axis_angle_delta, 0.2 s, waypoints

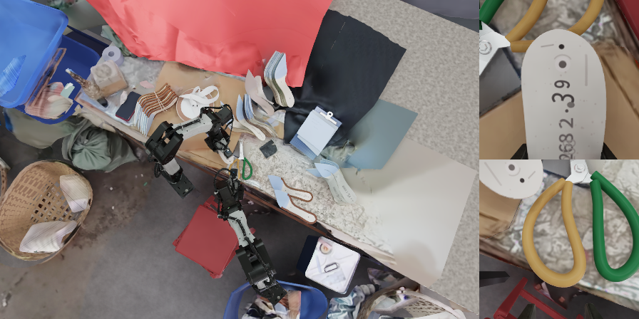R 188 97 39, 49 41 -77, 66 -75 3, 34. L 251 259 44, -7 -36 -93, -99 12 3, 45. Camera 75 -70 1344, 15 17 -97, 74 -67 0

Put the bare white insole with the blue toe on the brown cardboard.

right position: 0.7 2.3 1.3; rotation: 0.40 -0.38 -0.84 7.2; gripper: 3.2
left position: -0.5 2.3 0.5; rotation: 0.77 -0.44 -0.47 3.0; gripper: 0.0
